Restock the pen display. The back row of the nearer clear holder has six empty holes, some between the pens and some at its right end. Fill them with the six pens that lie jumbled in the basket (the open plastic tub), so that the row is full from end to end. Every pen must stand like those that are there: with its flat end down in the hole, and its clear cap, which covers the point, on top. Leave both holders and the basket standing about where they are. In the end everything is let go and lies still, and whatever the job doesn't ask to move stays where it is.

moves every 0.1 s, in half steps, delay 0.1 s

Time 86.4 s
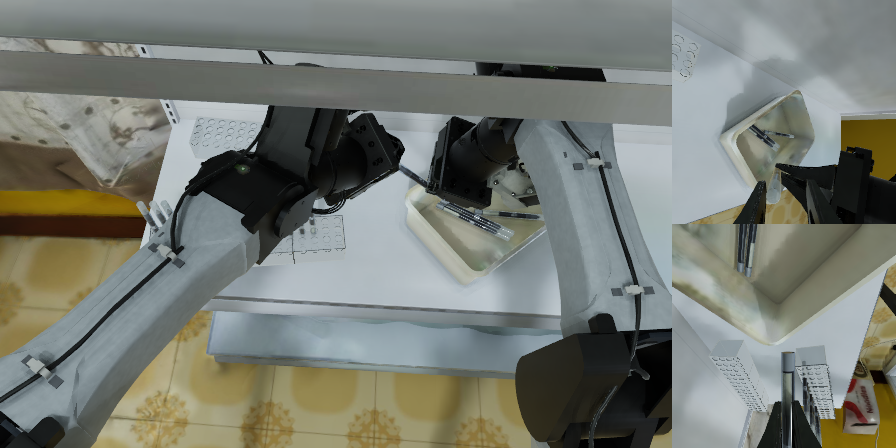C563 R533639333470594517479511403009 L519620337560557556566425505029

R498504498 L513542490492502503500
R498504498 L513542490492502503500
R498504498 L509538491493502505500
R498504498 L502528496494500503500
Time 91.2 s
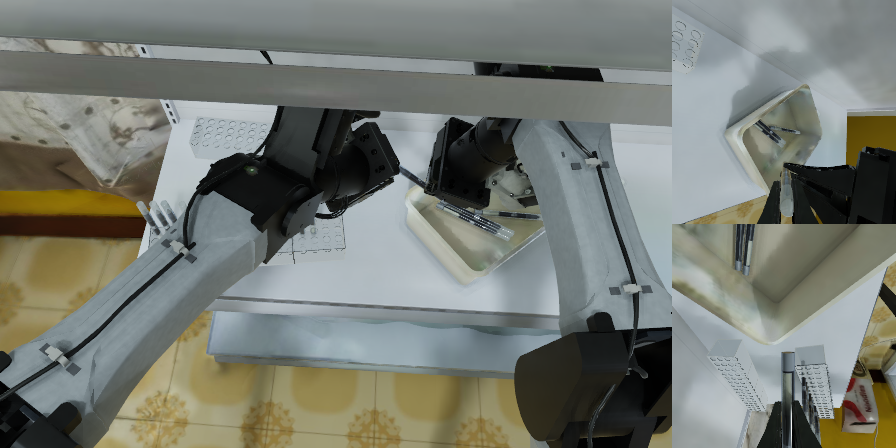C563 R532640333470594517479511403009 L520625336560560553567426507009

hold
R504488498502500500518 L498498500
R508476497502500500518
R522476501501502492511 L473500507505496509500
R536476514504502485500 L446502516510494519500
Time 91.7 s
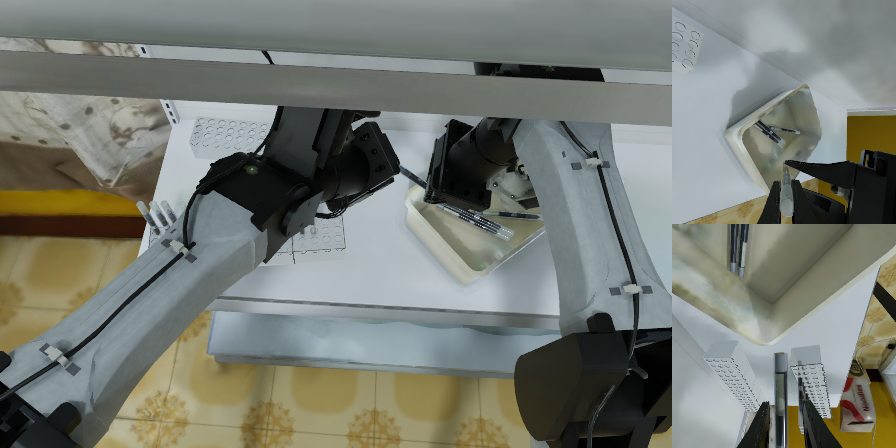C563 R532638331470594514480508402026 L519625336560560553568427506009

R560508529504504465500 L400502526516490532500
R581540537502506449500 L365496534521486544500
R604564542500508432500 L334490528525486557500
R618572545499508420500 L319480517526488565500
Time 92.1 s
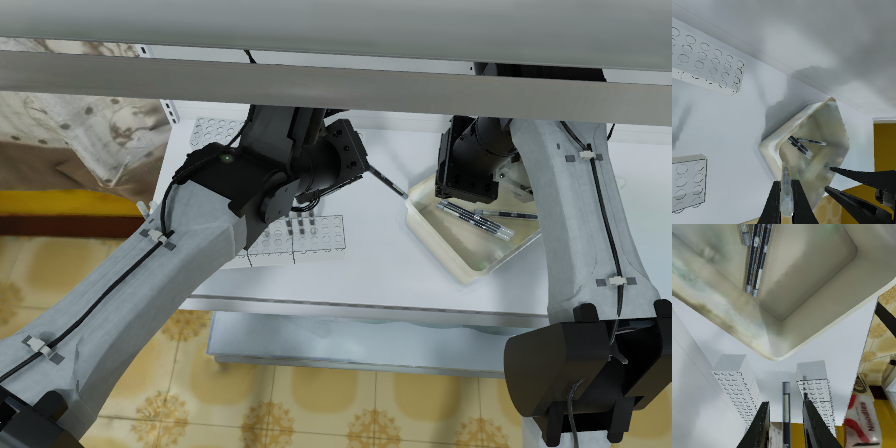C563 R540644335487598513481510402026 L503628342544567559580441507009

R624566548502506413500 L313480502523492572500
R627560550502504411500 L314486492517492575500
R618548541501502419495 L330492480508494570500
R611542535499502426495 L346496474504496566500
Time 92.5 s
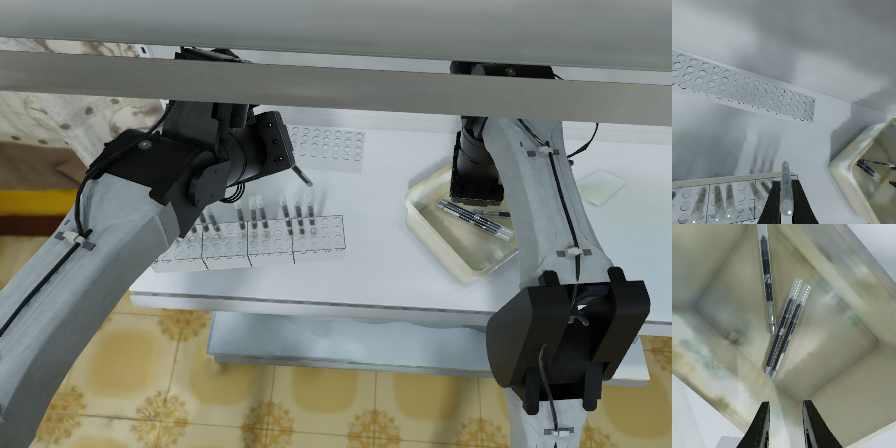C563 R556658341525596509485513402024 L475626343517573566595471507009

R590526526501500443500 L384496473502498550500
R573516520501500460500 L414496474500500538500
R553506508499502474500 L452508471495500527500
R540510501498502482500 L474520467490500517500
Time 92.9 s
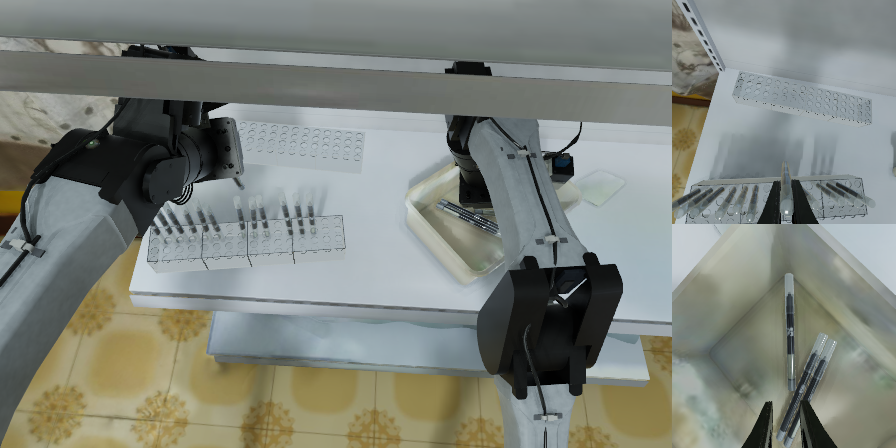C563 R564663344543590509489516402021 L462625342503575566599490507009

R532508502498502486500 L488532463483498512500
R529498503501504490500 L493540461481498510500
R528498501501504490500 L496536466483498508500
R526496501501504492500 L501536472485498508500
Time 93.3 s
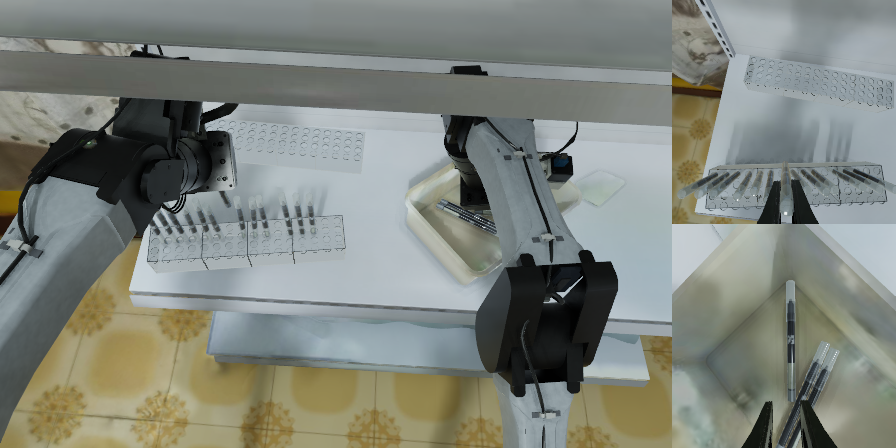C563 R565665344545589508490514402021 L459629338498580560600497507009

R526494501501504492500 L500530480489498505500
R526494501503504492500 L499524488493498505500
R522494501503504494500 L497520490494496503500
R514496500 L497518490496496502500
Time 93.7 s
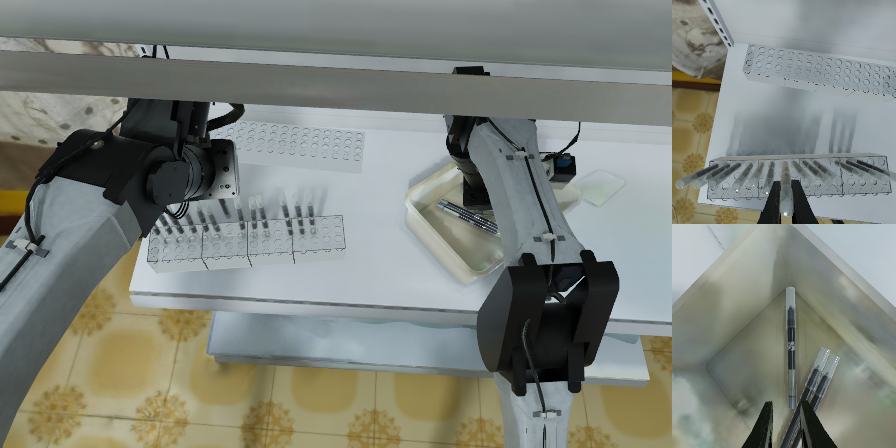C563 R568664345548588508489515402021 L460630336498582557600498507009

R506496499 L497516490
L497516490
L497516490
L497516492
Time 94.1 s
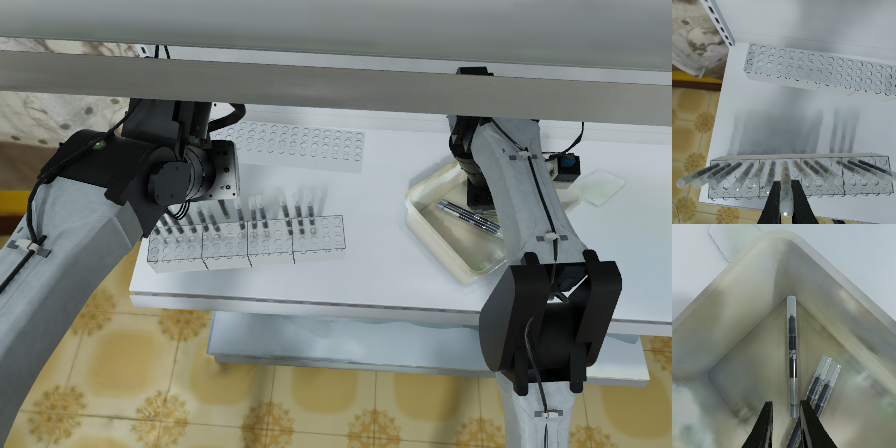C563 R569664344549587508489515402021 L460631336496582557600499507009

R498496500 L499510494
R498494500
R498494500
R498494502
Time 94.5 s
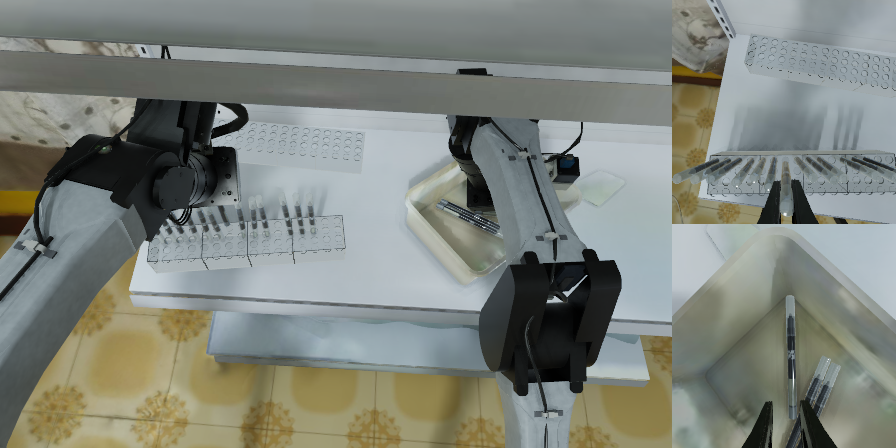C563 R569665344549587508489515402021 L460633335495583555600500508009

R498492500
R498492502 L500496502
R498492502 L500496502
R498492502 L500496502
R498492502 L500496502
R498492502
R498492502
R498492502
R498492502
R498492502
R498492502
R498492502
R498494502
R498494502
R498494502
R500494502
R500498500
hold
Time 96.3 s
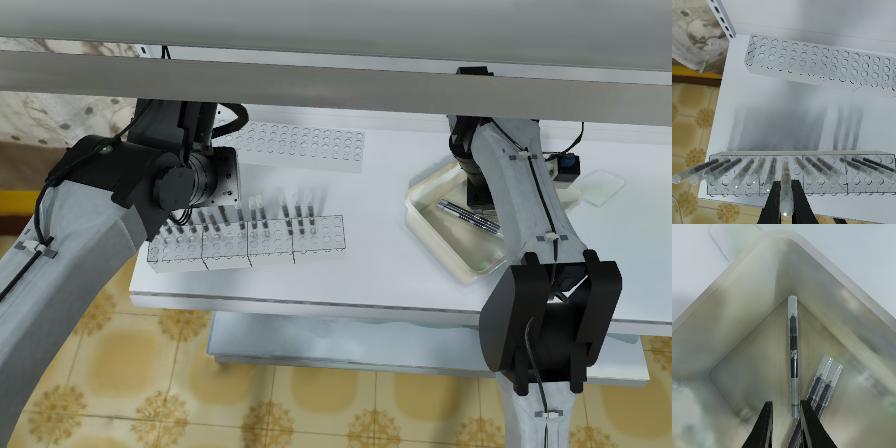C563 R569664345549587509489516402021 L460633335496583555600500508009

hold
R500506496
R500508496
R500508496
R506514497 L500500500498502502500
R512520499 L500504500
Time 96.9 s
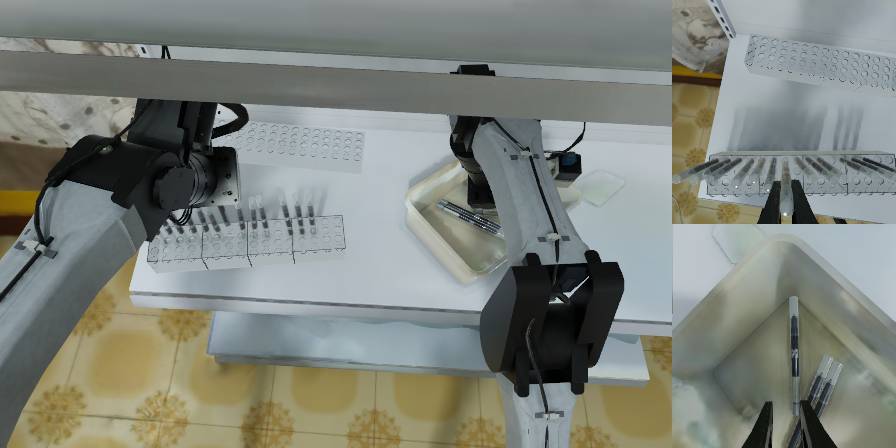C563 R569664345549587509489517402021 L460633335496583555600500508009

R522534499 L500510502496504502500
R534542496 L500518502495504505500
R535542492 L503530506493504505500
R531536490494500499500 L503540508491502505500
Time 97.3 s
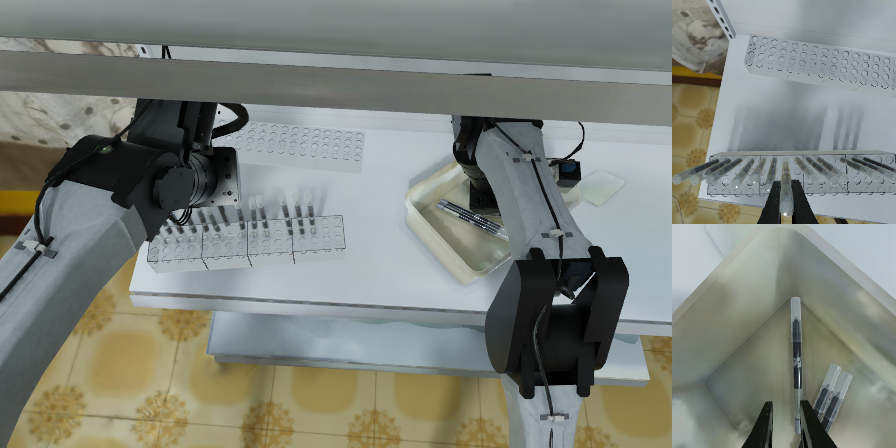C563 R572669345548587510488517402021 L460633335495583555600500508009

R521526493 L503548510489502505500
R516520496 L503546512490502503500
R512518497 L503532510492502503500
R511514495 L503526506494502503500
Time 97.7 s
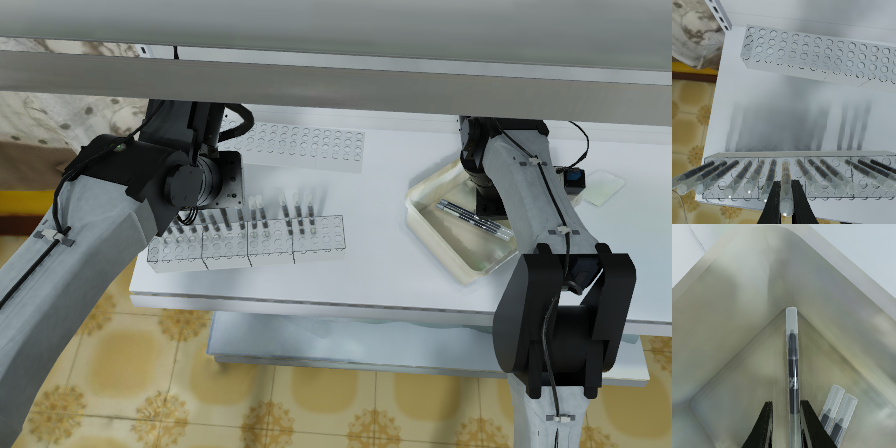C563 R574673345549587509489516402021 L460638336495585552600502508009

R510508497 L503518506
R507508495 L503514506
R508504497 L503514506
R506504497 L501514506
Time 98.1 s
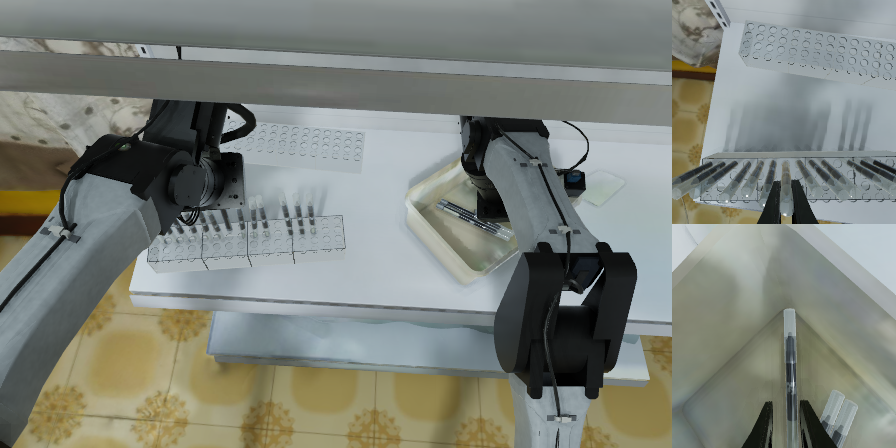C563 R575674344549587508489515402021 L460639336494586552600502508009

R506502499 L500510504
R506502499 L500504504
R506502499
R504502500
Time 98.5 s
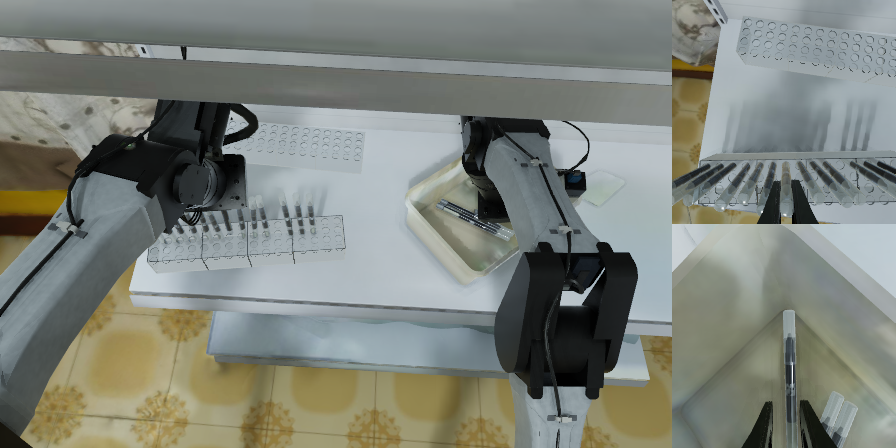C563 R575674344549587508489515402021 L460641337494586551600503507009

hold
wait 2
R500506498
R500510498
R500514496496500498500
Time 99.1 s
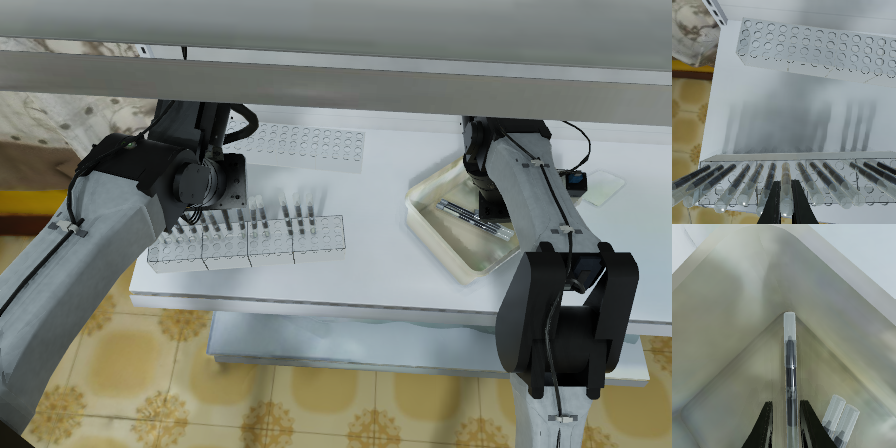C563 R576675344549587508489515402021 L460641337494586551600503507009

R500516496
R500518496494500499500
R499524494494500499500
R500522496494500499500
R499522494494500499500
R499522494494500499500
R499522494494500499500
R499522494494500499500
R501522494494500499500
R501522494494500499500
R500522496494500499500
R500522496
R500516498
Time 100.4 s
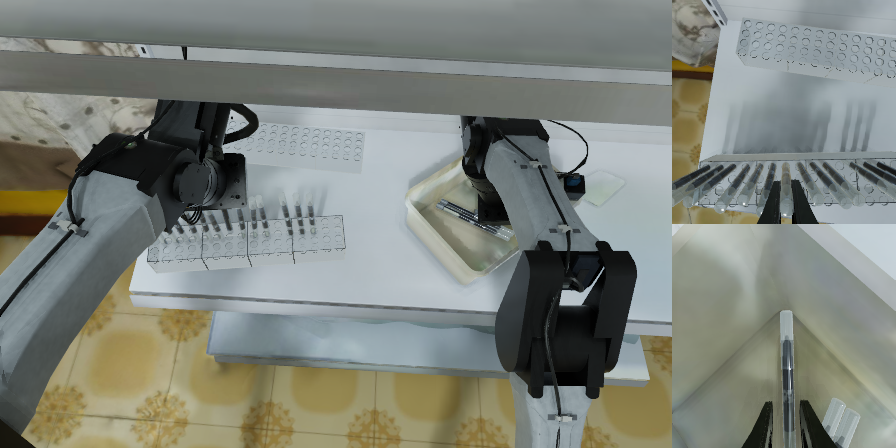C563 R576677343549587506489513401021 L460641337494586551600503507009

hold
hold
hold
R500502502500500500485 L500506500
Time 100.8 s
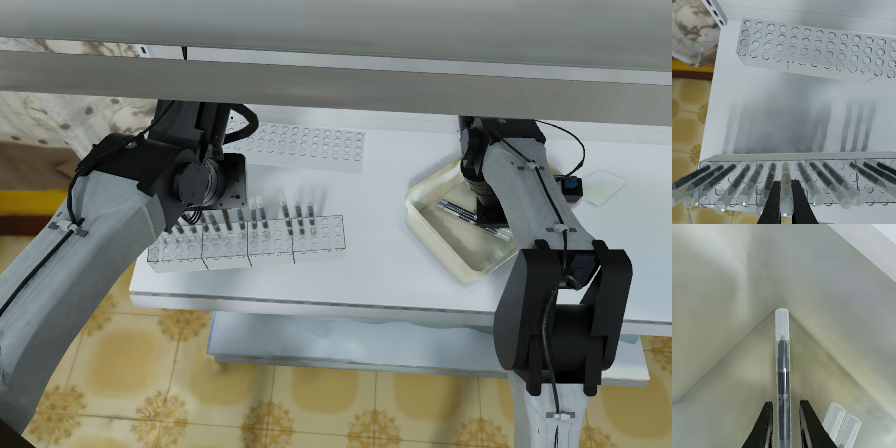C563 R576678343549587506489513401021 L460641337494586551600503507009

R500504502500500500485 L502514500496500500500
R500502502500500500494 L502522500
L502530502494498501500
R495474513508500501500 L500522500
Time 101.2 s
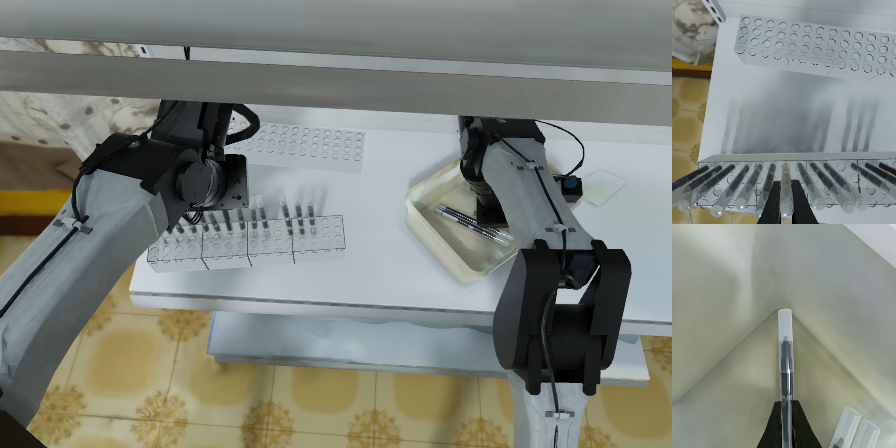C563 R576678344549587506489513401009 L460642337494587549600503507009

R493448525514500500500 L500514500
R481406530520494502500 L500504498500498498507
R474376533524490501500 L500500498500498498507
R452358524521474506500 L500476496506498497505
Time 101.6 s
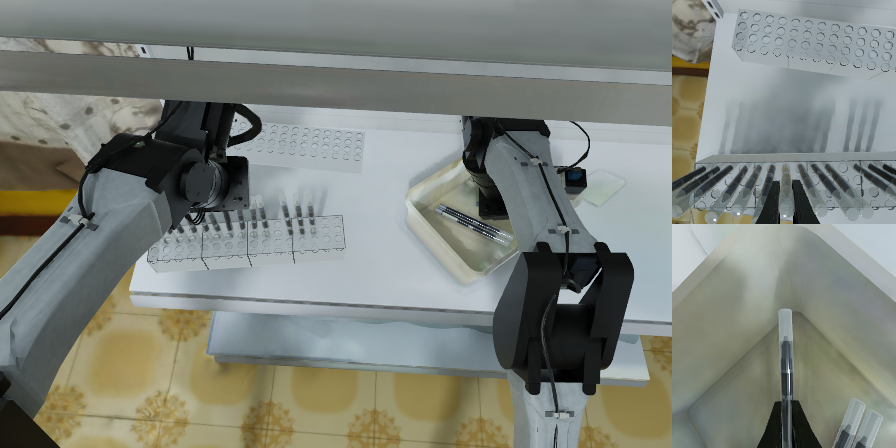C563 R576672346549587508489516402009 L460643337494587549600504507015

R433330526523460511500 L499452492511498495500
R416336520518440518500 L499438490515498494500
R407358515511428521500 L499424488517498494500
R400406504499410522500 L505436491514498486500
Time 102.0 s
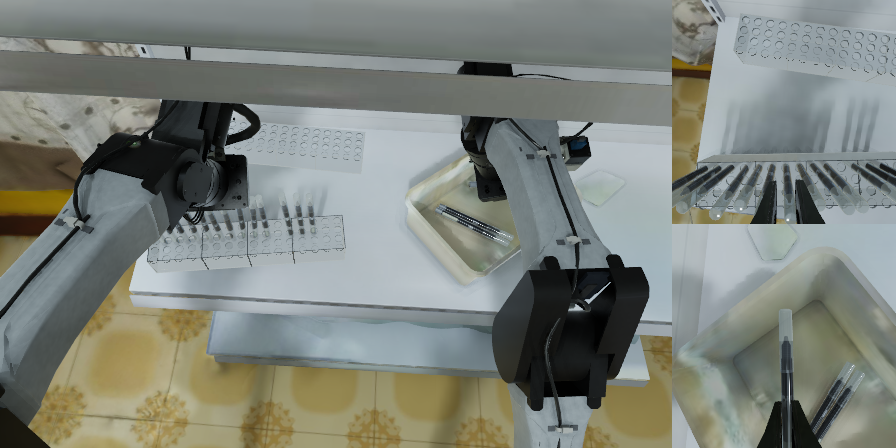C563 R568656349543588521507520402009 L460641337494586551600503507015

R391450497491396523500 L511456495508500481500
R380466490488380521500 L524472497501502472500
R371462485494370521500 L536476500498504462500
R363444480507360521500 L542474501494504452536
